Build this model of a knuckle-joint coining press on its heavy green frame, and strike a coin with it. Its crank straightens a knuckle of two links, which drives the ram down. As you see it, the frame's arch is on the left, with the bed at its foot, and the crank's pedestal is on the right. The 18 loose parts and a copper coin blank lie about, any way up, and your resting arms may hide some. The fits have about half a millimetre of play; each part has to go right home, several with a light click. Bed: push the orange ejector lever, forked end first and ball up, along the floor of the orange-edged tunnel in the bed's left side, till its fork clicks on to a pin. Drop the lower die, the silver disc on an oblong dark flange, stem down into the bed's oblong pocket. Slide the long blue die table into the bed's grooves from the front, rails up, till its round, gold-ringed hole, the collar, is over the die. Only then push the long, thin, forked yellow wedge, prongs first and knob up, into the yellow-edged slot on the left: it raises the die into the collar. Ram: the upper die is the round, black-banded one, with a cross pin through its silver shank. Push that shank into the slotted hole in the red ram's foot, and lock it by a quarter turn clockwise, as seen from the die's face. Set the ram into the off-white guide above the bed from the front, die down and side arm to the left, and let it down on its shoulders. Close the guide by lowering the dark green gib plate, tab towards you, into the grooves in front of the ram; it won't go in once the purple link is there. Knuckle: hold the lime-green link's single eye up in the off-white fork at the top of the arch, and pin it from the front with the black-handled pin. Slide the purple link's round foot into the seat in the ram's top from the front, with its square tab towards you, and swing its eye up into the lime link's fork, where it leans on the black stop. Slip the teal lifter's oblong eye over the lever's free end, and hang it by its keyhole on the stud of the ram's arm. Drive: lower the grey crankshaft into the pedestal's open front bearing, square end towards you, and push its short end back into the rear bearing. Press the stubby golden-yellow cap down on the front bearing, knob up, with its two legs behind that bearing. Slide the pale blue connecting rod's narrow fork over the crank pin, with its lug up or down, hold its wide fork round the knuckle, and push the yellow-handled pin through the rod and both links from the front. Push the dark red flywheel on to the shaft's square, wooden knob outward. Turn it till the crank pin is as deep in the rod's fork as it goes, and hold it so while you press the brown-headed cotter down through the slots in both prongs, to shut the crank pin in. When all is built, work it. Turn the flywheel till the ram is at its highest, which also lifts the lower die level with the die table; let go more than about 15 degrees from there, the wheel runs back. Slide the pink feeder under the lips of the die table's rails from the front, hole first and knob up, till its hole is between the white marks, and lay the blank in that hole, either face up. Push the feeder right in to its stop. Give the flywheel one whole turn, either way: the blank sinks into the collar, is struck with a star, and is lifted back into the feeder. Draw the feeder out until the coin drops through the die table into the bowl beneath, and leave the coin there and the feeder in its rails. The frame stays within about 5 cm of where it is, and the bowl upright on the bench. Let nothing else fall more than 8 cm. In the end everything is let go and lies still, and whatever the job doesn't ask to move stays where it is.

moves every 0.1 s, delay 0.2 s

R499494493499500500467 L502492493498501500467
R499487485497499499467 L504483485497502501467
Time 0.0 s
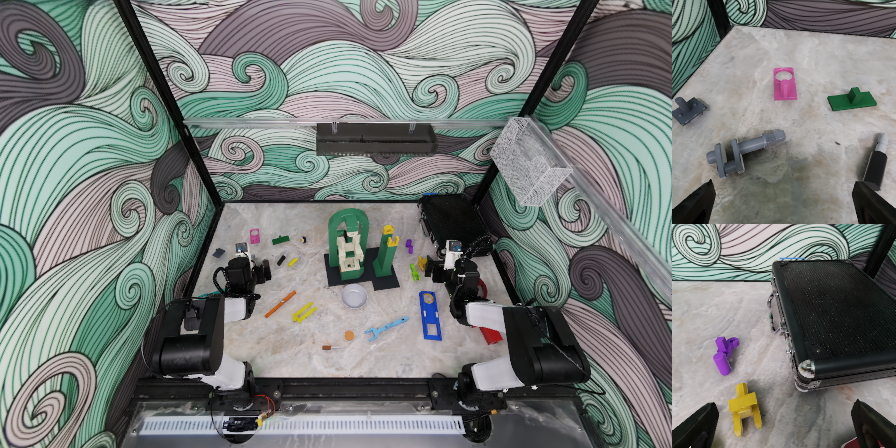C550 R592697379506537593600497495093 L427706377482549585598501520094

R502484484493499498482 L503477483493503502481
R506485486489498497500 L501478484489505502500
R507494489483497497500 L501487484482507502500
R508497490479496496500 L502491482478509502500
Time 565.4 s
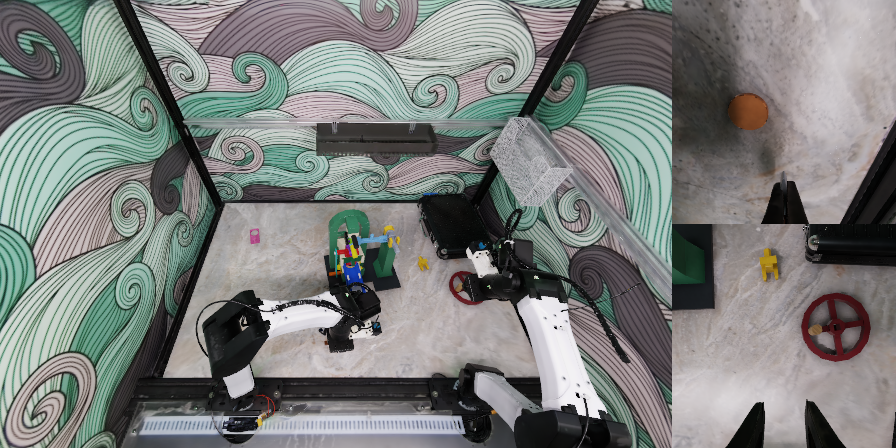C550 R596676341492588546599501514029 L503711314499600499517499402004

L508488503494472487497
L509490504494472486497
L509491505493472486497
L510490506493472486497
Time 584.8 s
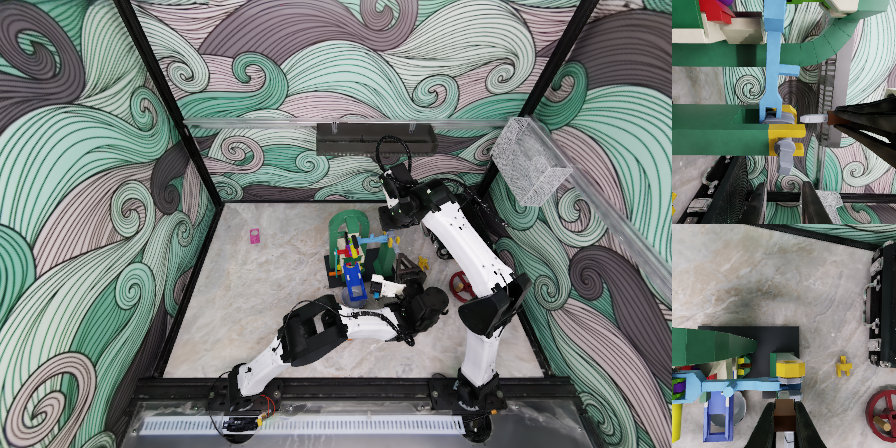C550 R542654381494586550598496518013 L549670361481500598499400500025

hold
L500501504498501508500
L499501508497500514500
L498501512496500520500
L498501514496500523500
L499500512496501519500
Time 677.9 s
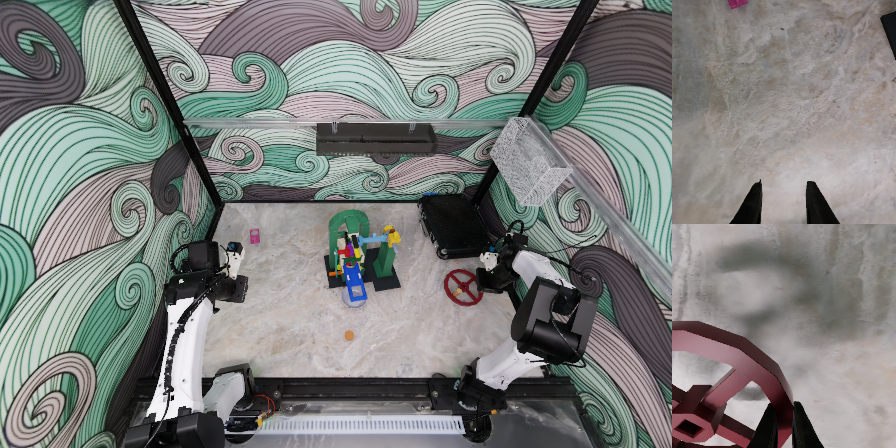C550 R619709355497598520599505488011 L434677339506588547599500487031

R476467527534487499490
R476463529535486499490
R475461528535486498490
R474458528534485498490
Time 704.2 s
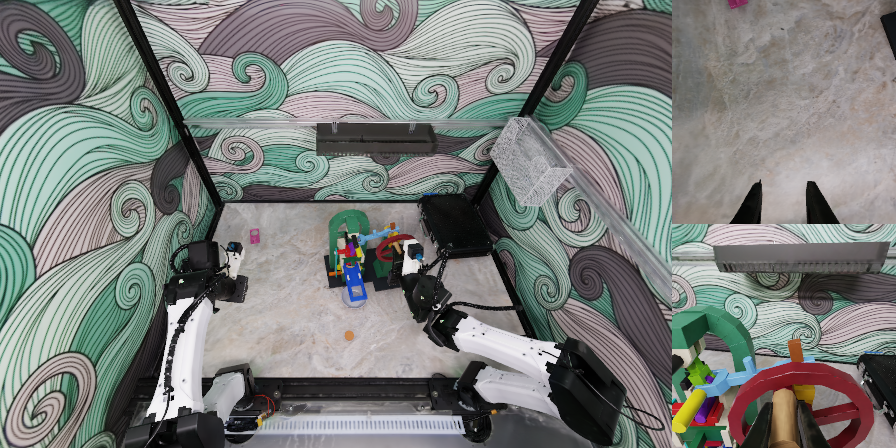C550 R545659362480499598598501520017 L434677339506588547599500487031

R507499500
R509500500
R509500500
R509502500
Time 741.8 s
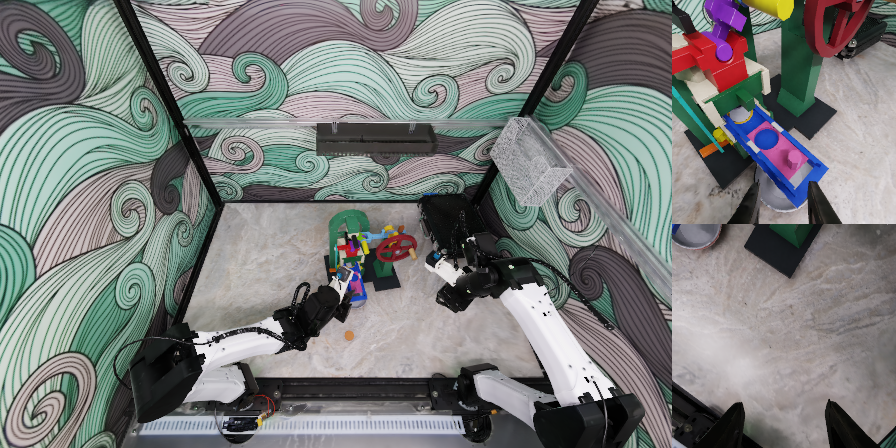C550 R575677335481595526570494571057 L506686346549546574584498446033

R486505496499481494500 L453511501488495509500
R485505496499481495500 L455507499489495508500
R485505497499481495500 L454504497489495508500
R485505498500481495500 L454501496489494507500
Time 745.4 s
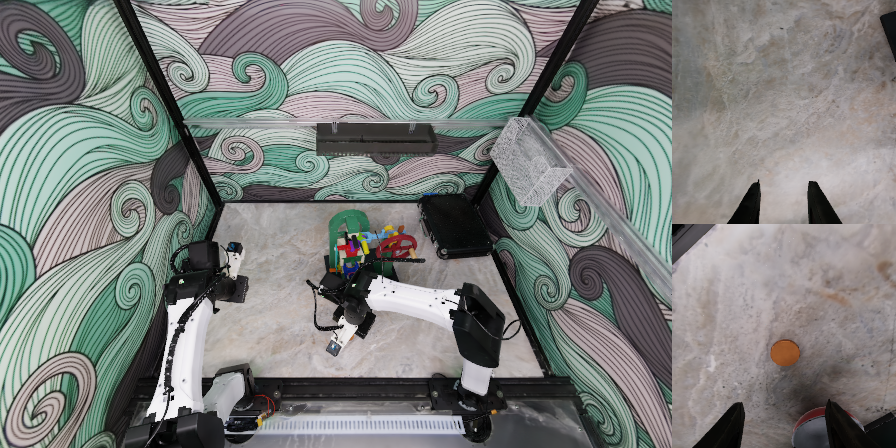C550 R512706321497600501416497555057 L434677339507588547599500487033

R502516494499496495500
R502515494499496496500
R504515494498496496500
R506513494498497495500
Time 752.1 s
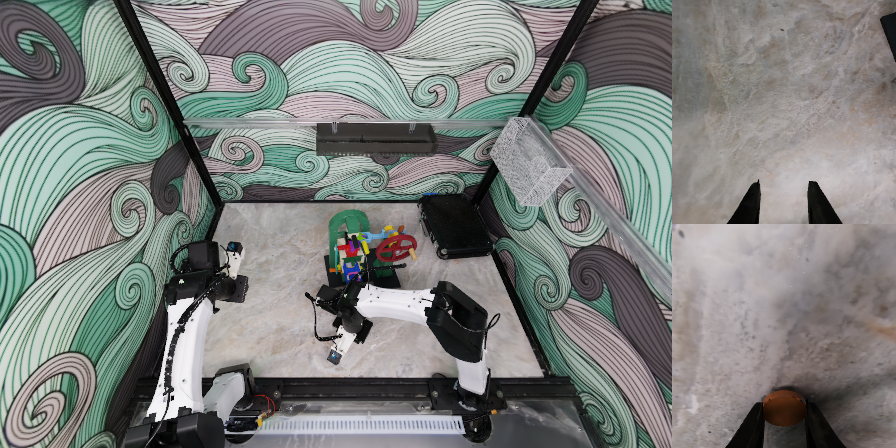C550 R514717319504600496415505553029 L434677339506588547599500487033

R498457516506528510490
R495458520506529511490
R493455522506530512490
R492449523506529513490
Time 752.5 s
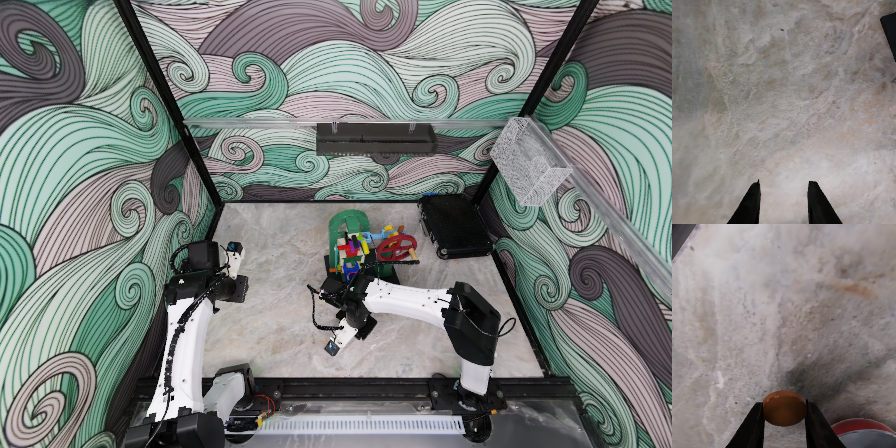C550 R516710322501600498430502572029 L434677339506588547599500487033

R492445523507529514490
R494445523508529513490
R496447522508529513490
R497452524509529512490
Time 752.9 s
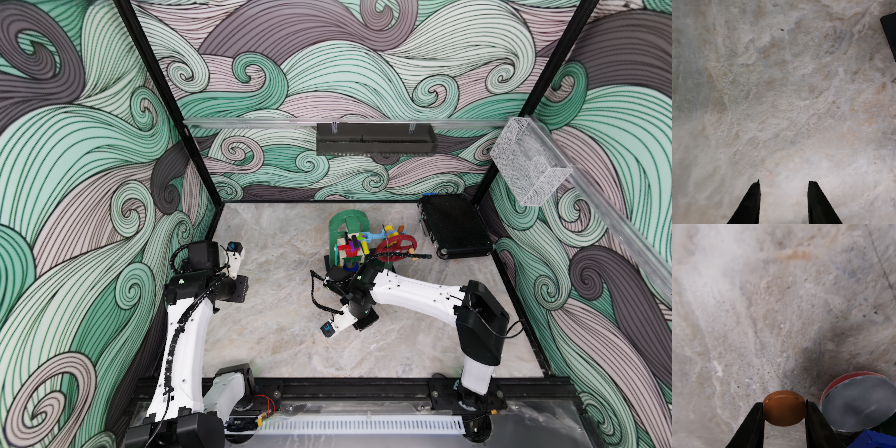C550 R516702327496600502452496588029 L434677339506588547599500487033

R498455527510529512490
R496459529511527511490
R495462530512525511490
R493465528512521511490
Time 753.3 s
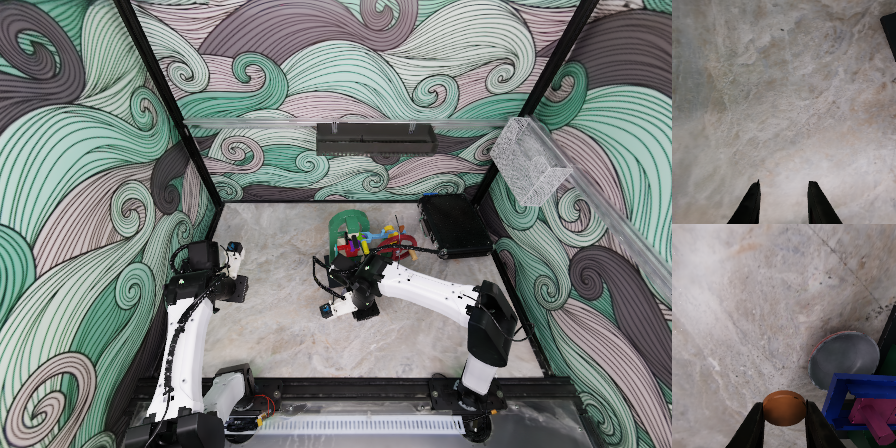C550 R517696332494599508476491597029 L434677339506588547599500487033

R493468526512518510490
R492469524511514510490
R490469524511512510490
R490470523511511510490
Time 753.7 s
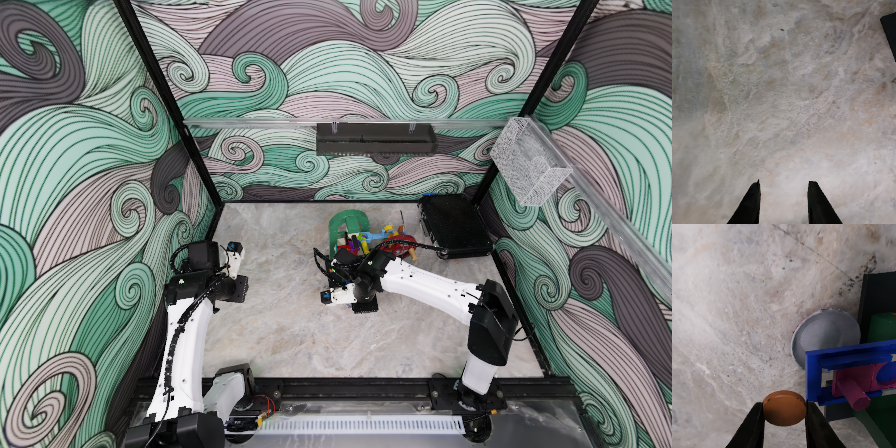C550 R518694337495599513493486599029 L434677339506588547599500487033

R490472523511510510490
R489474523511510510490
R489474523511509510490
R488474524511509510490
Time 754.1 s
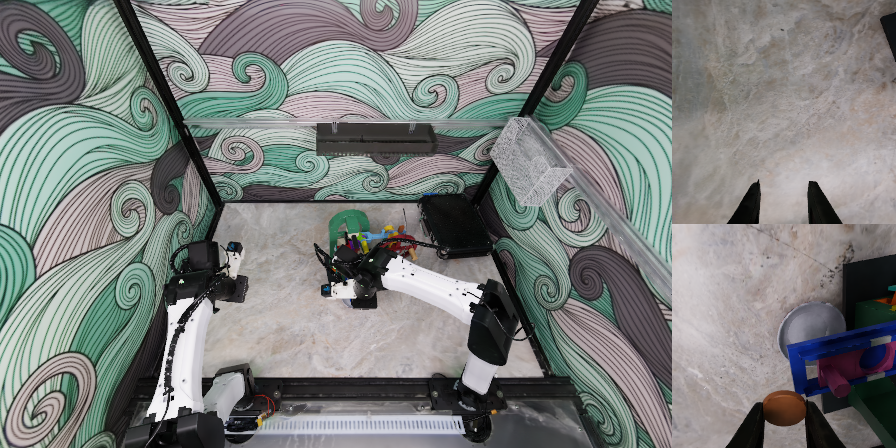C550 R519693339495598517500483598029 L434677339506588547599500487033

R488474524510509510490
R488475525510509510490
R488476525511509510490
R488477525511509509490
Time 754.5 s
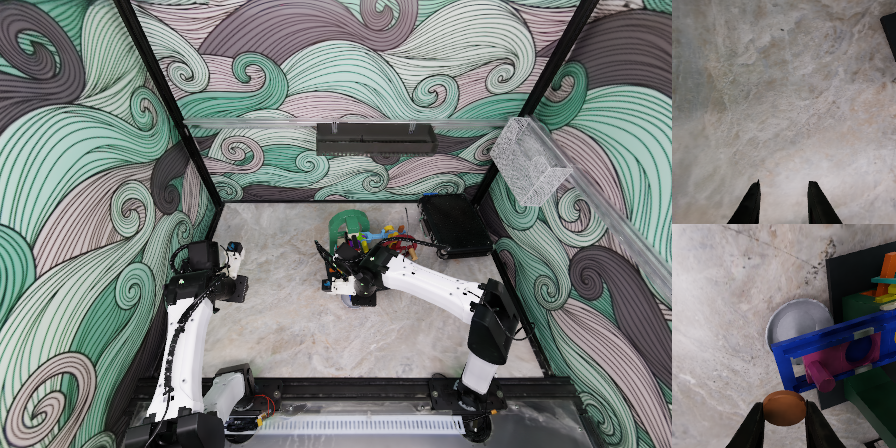C550 R519692342495598521507480598029 L434677339506588547599500487033

R488478524511509509490
R488478525510509509490
R489477526510509510490
R488477526511509510490
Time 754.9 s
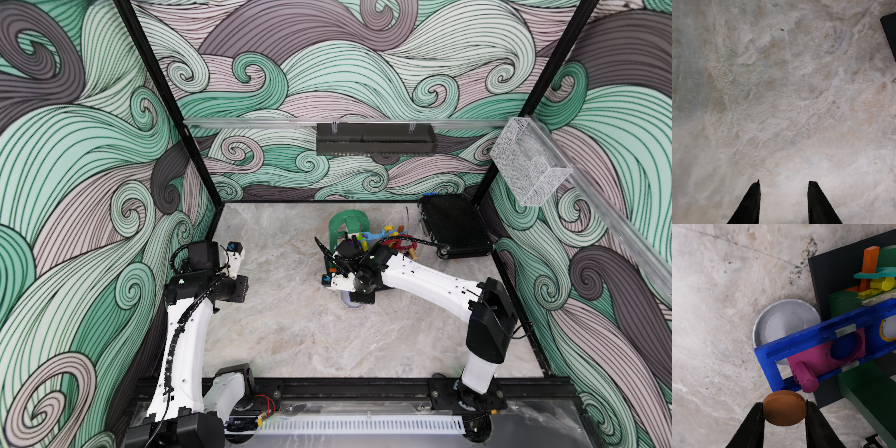C550 R519692345496597524513477596029 L434677339506588547599500487033

R488477526511509510490
R488478526511509510490
R488478527511509509490
R488478528511509510490
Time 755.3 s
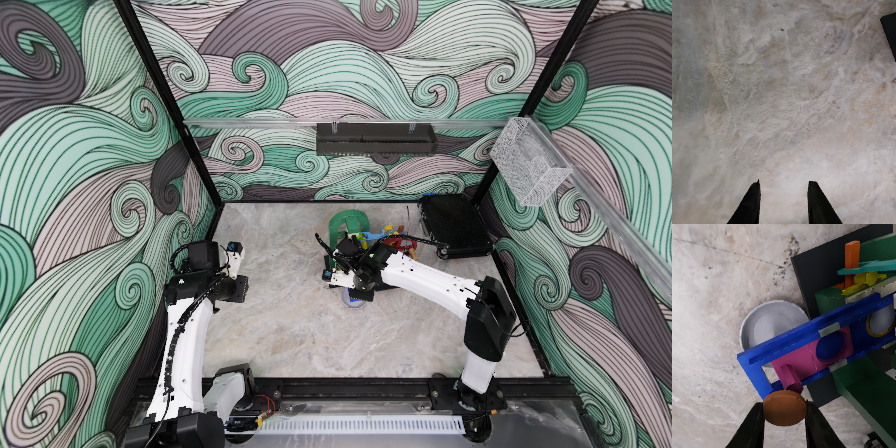C550 R519693348496596527519475595029 L434677339506588547599500487033

R488478528512509510490
R488479528512508510490
R489481528512508509490
R489482526511507509490
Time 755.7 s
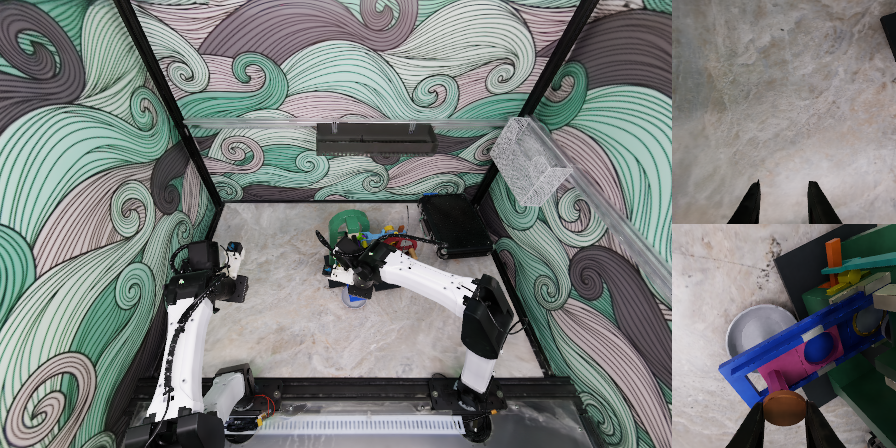C550 R519693351496595530525472593029 L434677339506588547599500487033

R489485524510506508490
R490487524509506508490
R490489523508505507490
R491491523508505507490
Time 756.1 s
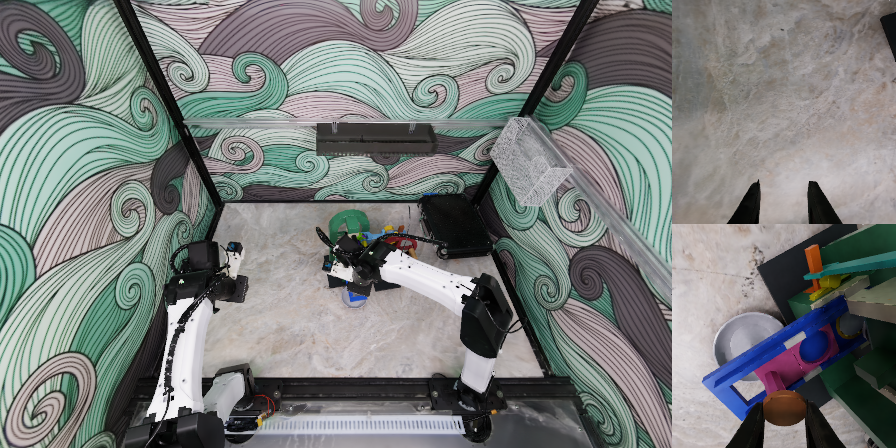C550 R518693354496594533529470591029 L434677339506588547599500487033

R491491521508505506490
R491491519507504506490
R492491517507504505490
R492491516506503505490
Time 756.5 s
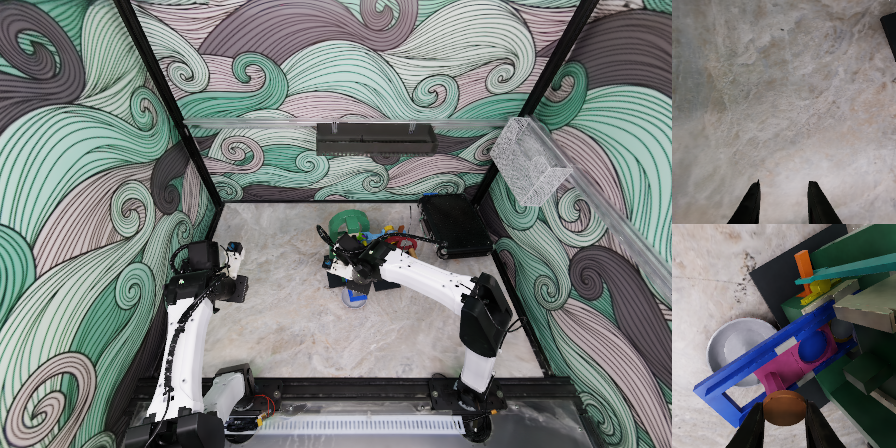C550 R518693355495594535531468590029 L434677339506588547599500487033

R492491516506503505490
R492491516506503505490
R493491514505503505490
R494492511504502504490
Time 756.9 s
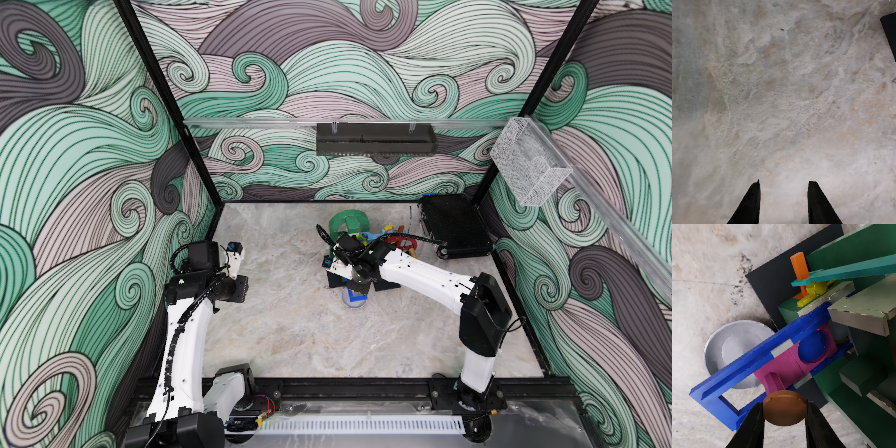C550 R518693357495593536532467589029 L434677339506588547599500487033

R495492506503501503490
R497493502502500502490
R498493500
R498493499
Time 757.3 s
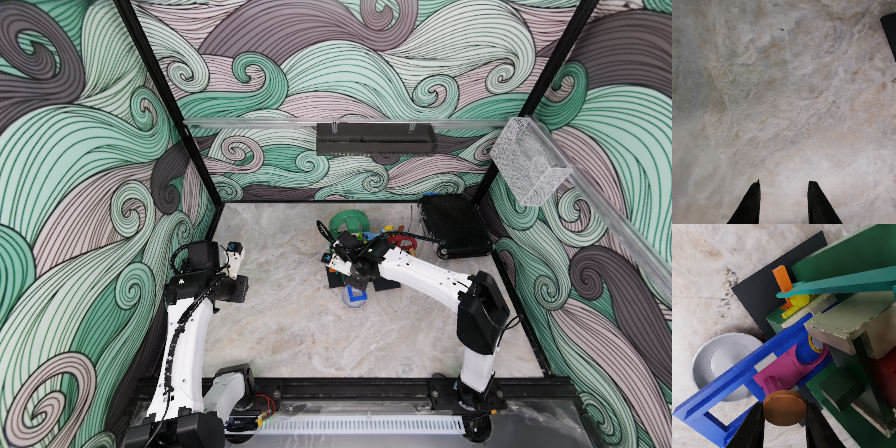C550 R517693359493592539535466587029 L434677339506588547599500487033

R499494499
R499494499
R500496498
R501497498
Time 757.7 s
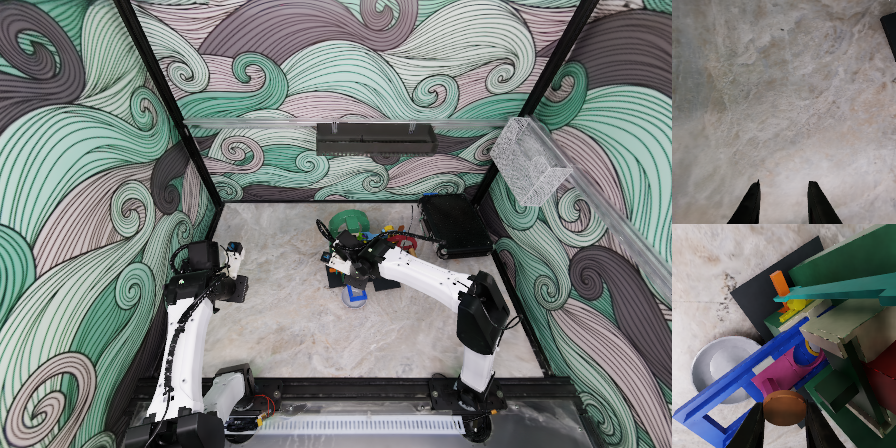C550 R516692360492592540535465587029 L434677339506588547599500487033

R501497497
R501497498
R501498498
R501497498
R501497499
R501497499
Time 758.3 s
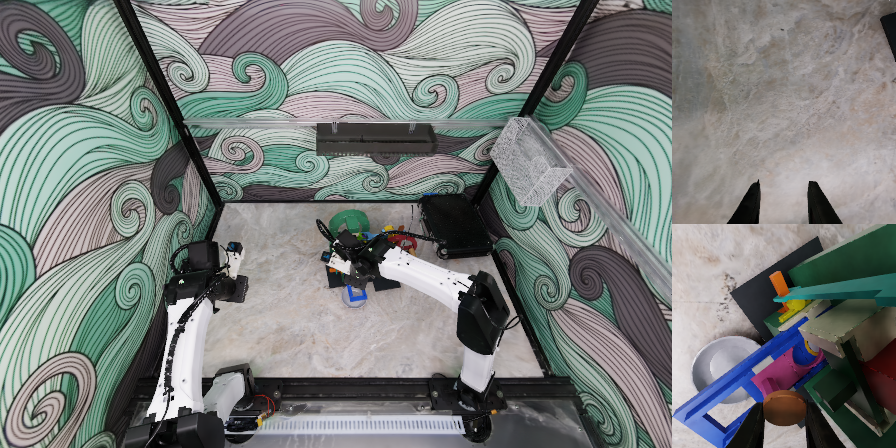C550 R516692360492592539535466587029 L434677339506588547599500487033

R500497500
R500497499
hold
hold
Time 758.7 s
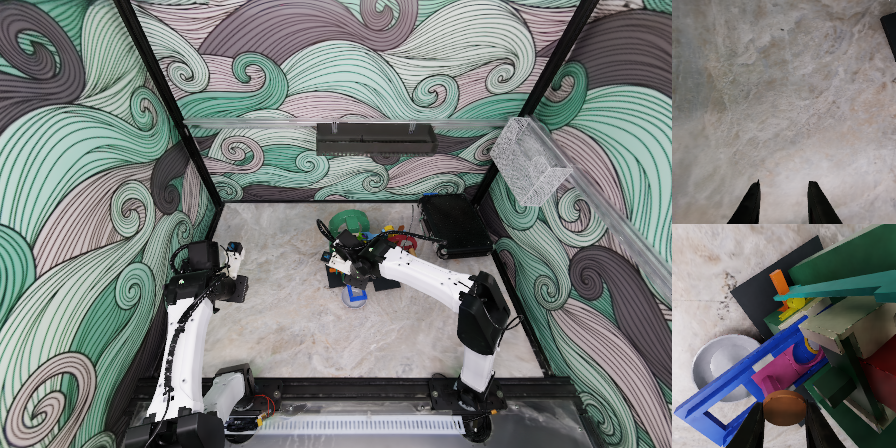C550 R516691360492592539535465587029 L434677339506588547599500487033

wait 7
R500505501
R499508502
R499508502
R499511502
R498514503
R499514502
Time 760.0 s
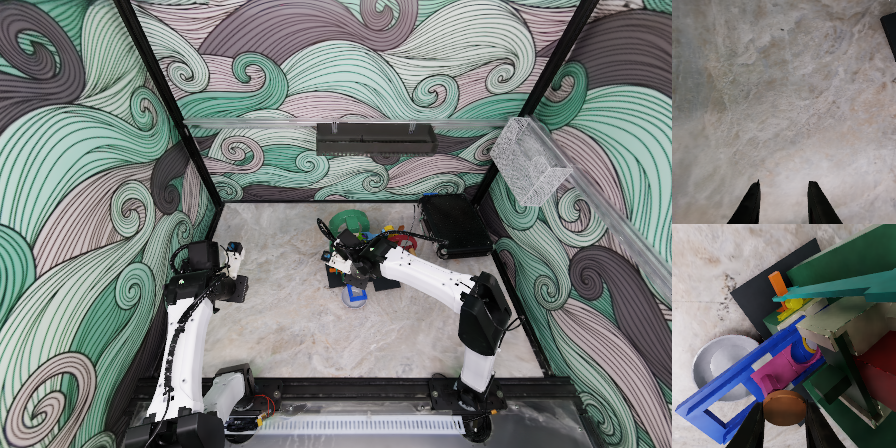C550 R516691360492591540536465587029 L434677339506588547599500487033

R499515503
R499517504499500498490
R499517503
R499517503
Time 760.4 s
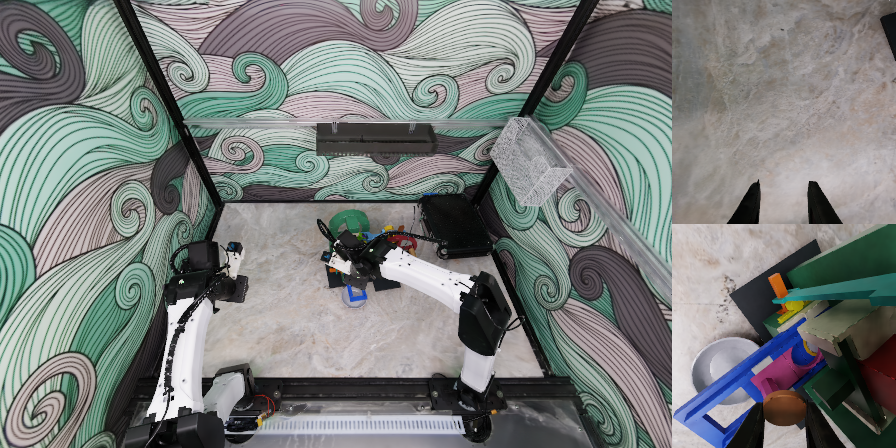C550 R516692360491591540536465587029 L434677339506588547599500487033

R500517503
R500517503
R500517502498500498490
R500517502498500497490
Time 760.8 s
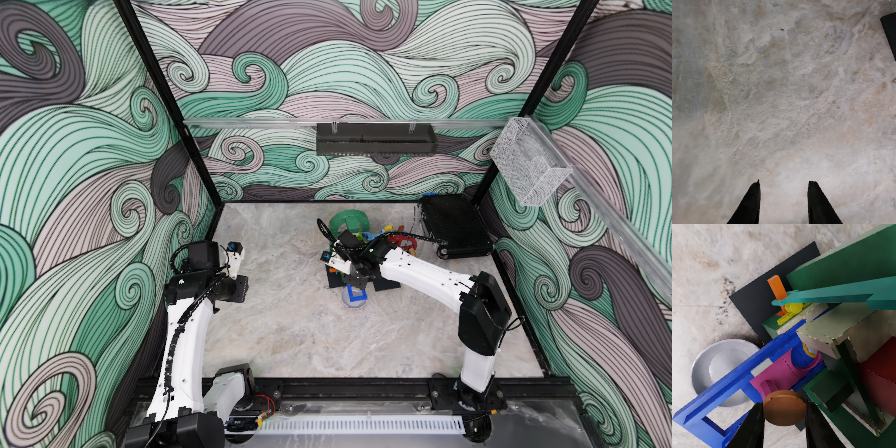C550 R516691360491591541536465586029 L434677339506588547599500487033

R501515501
R501514501
R501514501
R501514501
R501514501
R501514500
R501514500
R501514500498501498490
R501514500498501498490
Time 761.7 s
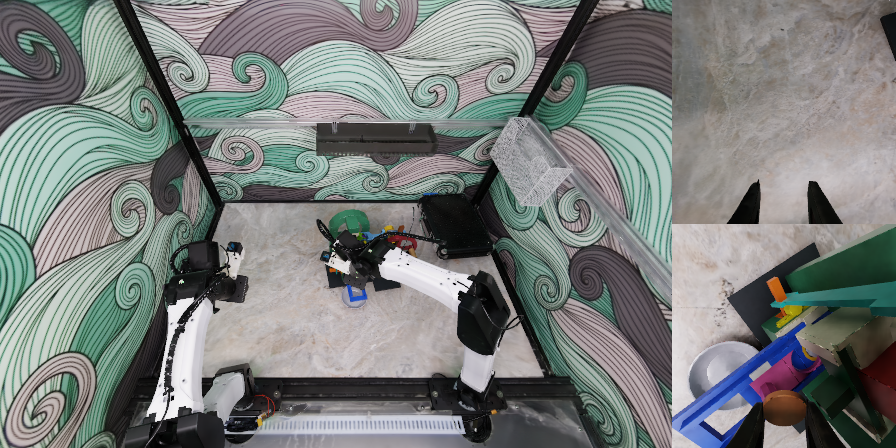C550 R515692361491591542536464586029 L434677339506588547599500487033

R501514500498501498490
R501514499497500498490
R501514499497500498490
R500511498498500498490
R499507498499500499490
R498504498
R498501498500499500490
R499500497499500499490
R500498496
R501496494498500498490
R503495493497500498490
R503495494497500498490
R503495494498500498490
R502494495
R502494495
R501494495
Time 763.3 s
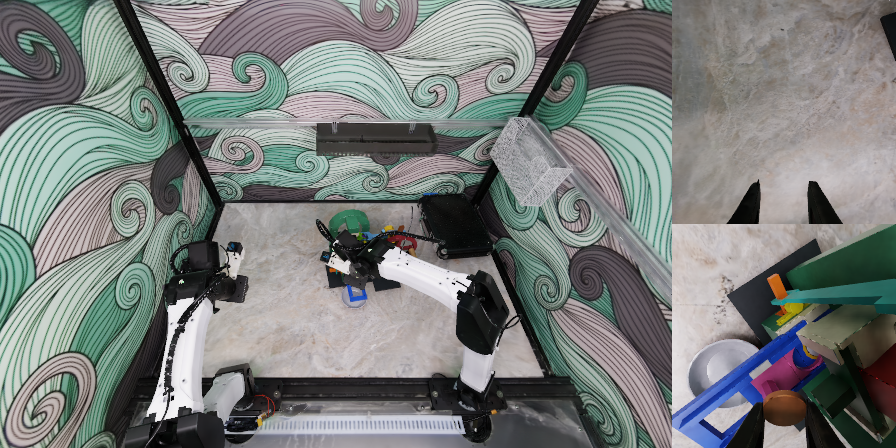C550 R516692361492591540535464587029 L434677339506588547599500487033

R501494496
R500493497
R498493498
R497494499
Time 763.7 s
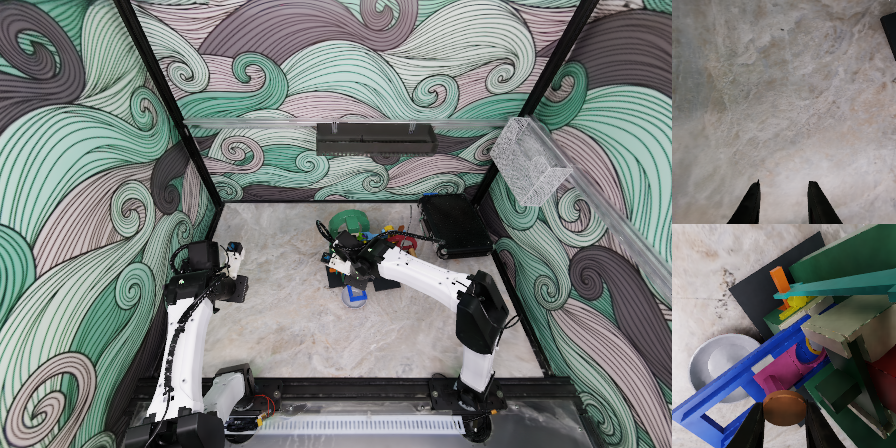C550 R517692360494592539534465587029 L434677339506588547599500487033

R497495500
R498496500
R499496501
R499497500
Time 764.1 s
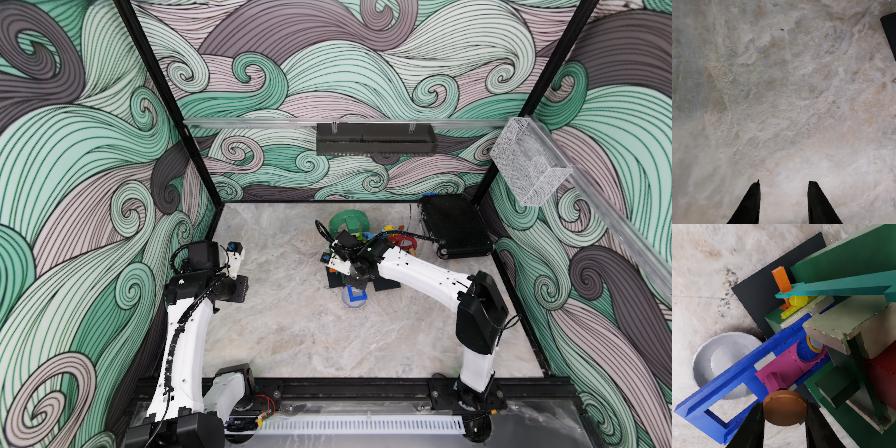C550 R516692359494592539534465587029 L434677339506588547599500487033

R499497500
R499498500
R500498501
R500498501
R500498501
